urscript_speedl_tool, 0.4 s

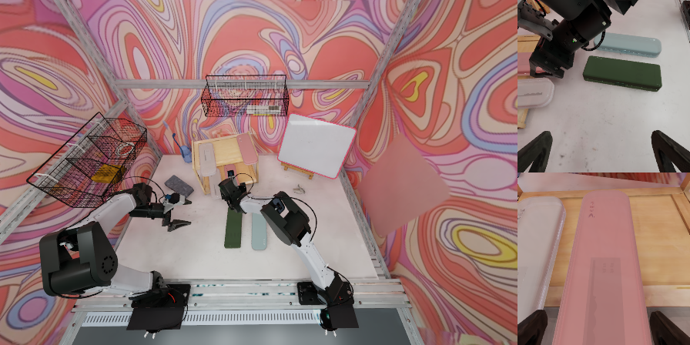R -142 757 515, -23 58 79, 97 4 25, 82. L -297 655 321, 82 54 20, 22 1 -97, 92. Camera 795, 0 77 63, 100 0 0

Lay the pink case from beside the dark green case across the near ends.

speedl(in_tool([-0.003, 0.001, -0.002, -0.01, 0.00, 0.00]), a=5) # right
rq_move(31) # right
speedl(in_tool([-0.002, 0.004, 0.002, -0.01, 0.00, -0.03]), a=5) # left
rq_move(0) # left
